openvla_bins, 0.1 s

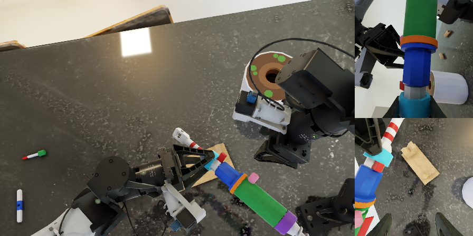R 163 49 579, -42 36 83, 32 -80 51, 57. L 61 81 592, 96 -28 6, 11 53 84, 34. Camera 844, -8 -38 -92

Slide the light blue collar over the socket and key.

125 131 126 104 131 140 156 128 128 128 128 127 129 0
